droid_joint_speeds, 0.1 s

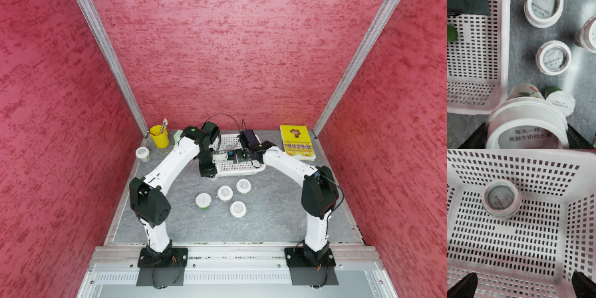R joints 34 112 94 -37 12 18, 438 -47 145, 56 14 -82, 23 -97 -1, 93. L joints -29 103 105 -82 6 53, 311 110 209, 9 -18 -98, -99 -13 -7, 71. Camera -121 63 891, 63 -1 -78, 0 -100 1

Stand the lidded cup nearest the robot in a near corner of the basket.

[0.27, -0.12, -0.09, -0.42, 0.41, 0.87, 0.00, 0.31, 0.74, 0.87, -0.01, 0.05, 0.21, 0.28]
